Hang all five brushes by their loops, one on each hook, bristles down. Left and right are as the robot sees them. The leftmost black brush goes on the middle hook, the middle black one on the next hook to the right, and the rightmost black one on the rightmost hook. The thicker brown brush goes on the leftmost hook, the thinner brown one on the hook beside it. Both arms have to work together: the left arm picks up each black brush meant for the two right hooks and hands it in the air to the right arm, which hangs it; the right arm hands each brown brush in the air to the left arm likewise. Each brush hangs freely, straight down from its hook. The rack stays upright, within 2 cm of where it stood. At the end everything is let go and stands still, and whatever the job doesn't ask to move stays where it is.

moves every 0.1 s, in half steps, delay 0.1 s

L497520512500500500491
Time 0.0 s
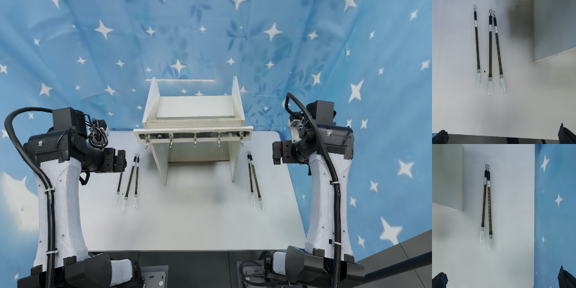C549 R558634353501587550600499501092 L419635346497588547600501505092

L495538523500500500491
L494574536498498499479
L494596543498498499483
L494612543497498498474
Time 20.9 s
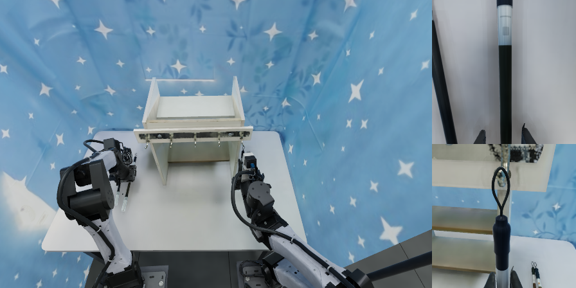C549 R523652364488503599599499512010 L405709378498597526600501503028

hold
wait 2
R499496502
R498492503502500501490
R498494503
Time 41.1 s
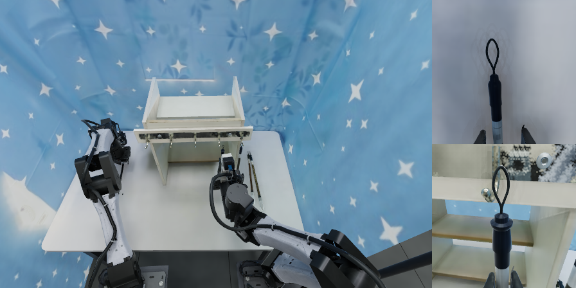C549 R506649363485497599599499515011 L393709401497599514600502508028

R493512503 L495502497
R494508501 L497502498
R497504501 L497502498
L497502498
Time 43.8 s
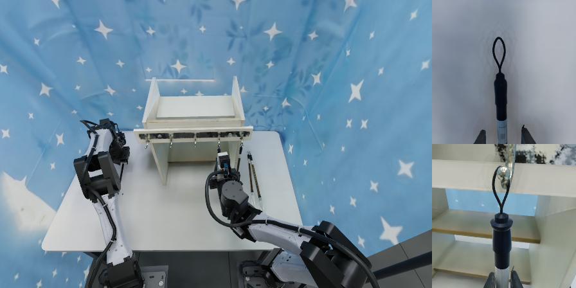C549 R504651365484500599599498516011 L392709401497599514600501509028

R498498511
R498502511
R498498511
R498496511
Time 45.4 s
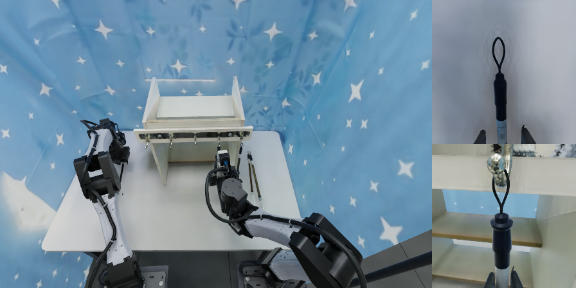C549 R503652369484498599599499516012 L392709401498599514600501509023

R501506498500500500514 L498500499499500502482
R501506498 L499500497500500500490
R501508498 L498500499500500500491
R501510498 L499500497500500500492
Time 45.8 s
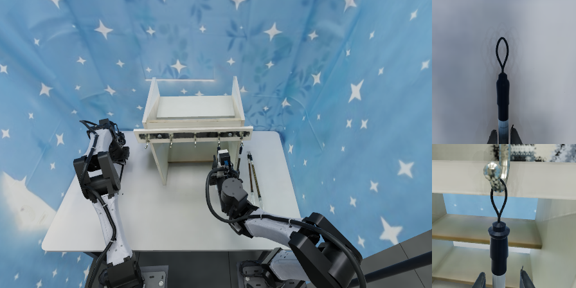C549 R503652369485497599599500515026 L392709401498599514600501509010

R501510498 L501500498500500500492
R501510498
R502510489
R504510483
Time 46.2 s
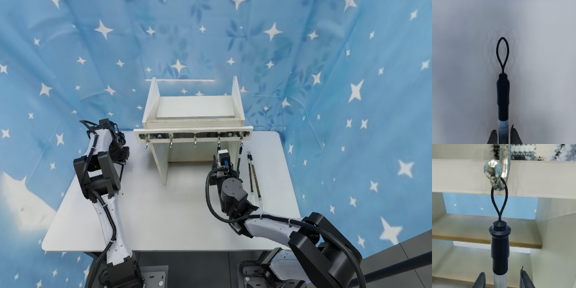C549 R503652369485497599599500515026 L392709401498599514600501509010

R511508460497500498500 L499488497
R523500439 L499472497502500501492
R548510429491502499500 L500440500
R575530434483506496500 L499406502506500502492
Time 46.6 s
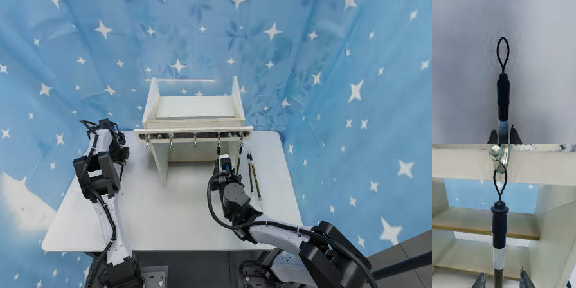C549 R505653363483501599599498517026 L392709400498599513600500509009

R599564461472512496496 L496394500514500504492
R610580487464514501500 L494394494520500506492
R616590508450514501495 L506372464522500507492
R607590514440510502500 L512346451530498509492
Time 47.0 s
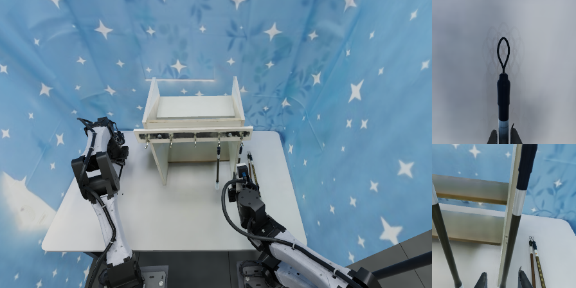C549 R525665357494522597599492508023 L394703395501600509600499509010

R598558529437504505495 L520326442537496512492
R589516547441498510500 L526322436544494514492
R562502559441492514500 L537330431546492513492
R538502562439488518500 L545340429549492512492
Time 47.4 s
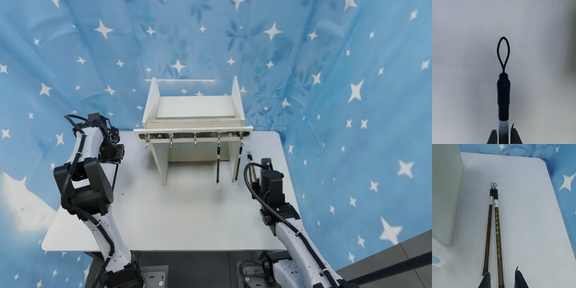C549 R548680361508561579600492497018 L398682383496597523600502509010

R492504564448486514500 L552348426555490511492
R462504566457488508500 L562354426558490509492
R457520549466490502500 L571364419561492508492
R465532537474494500500 L574372417564492508492
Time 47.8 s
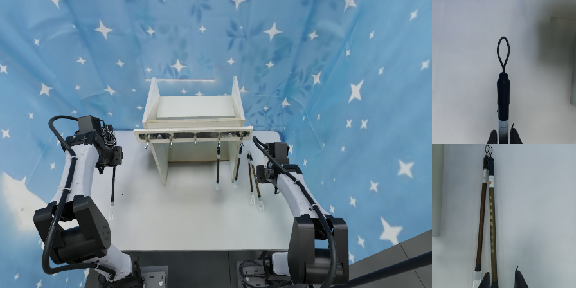C549 R549684369500586552600498502018 L407662370489587548599505512010

R482526521484500499500 L577390416568496508492
R490518512491502499500 L575402415572498510492
R492502509 L572420418571500512492
R493492507 L568428423571502512492
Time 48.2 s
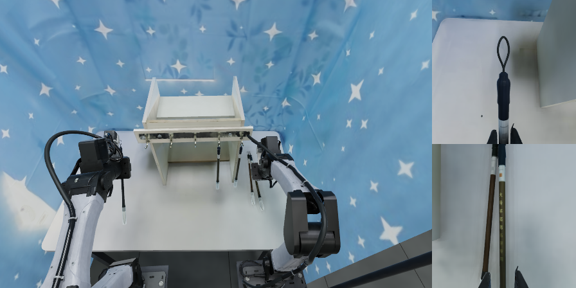C549 R547690372499591542600499505018 L423648357489562578599506509010

R495488508 L561438434571502507492
R495488508 L557444441572502503492
R495488508 L561456461564504496492
R495490508 L566464475559508490492
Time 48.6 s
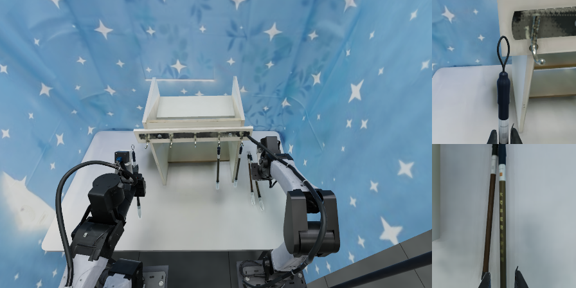C549 R547690372499591542600499504018 L439639348499524597600507499010

R494492506 L572482491545510486492
R499498502 L578490497535514487492
L587498501526516488492
L595510504519520493492
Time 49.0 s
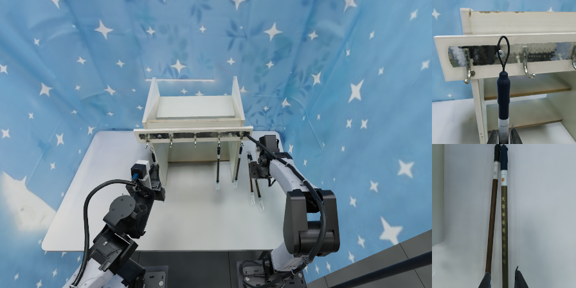C549 R546689373499591542600499504018 L456637347515496599599501485010

L598522499514522497492
L597524493514524497492
L584520492513522499492
L571518493510520499492
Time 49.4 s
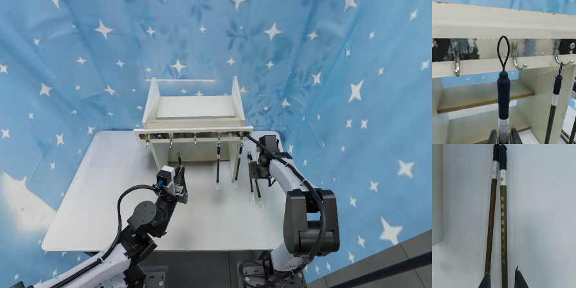C549 R546689373500591542600499504018 L475642348531487594595500469010

L547512504508514498491
L535502513508512495492
L518496516505510496492
L507488514502506497492
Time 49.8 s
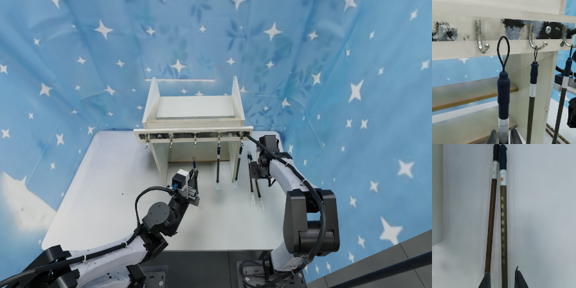C549 R546689373500591542600499504018 L484649350539486591592502461010

L499474509504504493492
L500466504506502490492
L499466502506502490492
L499464502506500490492
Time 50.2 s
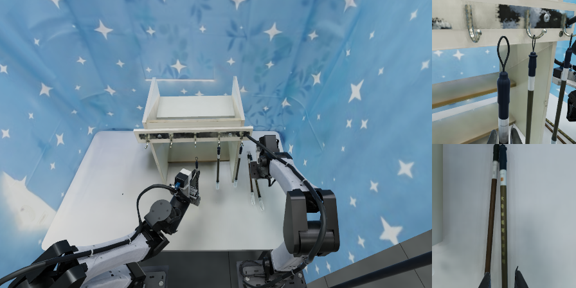C549 R546689373500591542600499504018 L485651351541488590591504459010

L496462502506500490492
L494462501508498488492
L496462502508498488492
L497466501506500490492
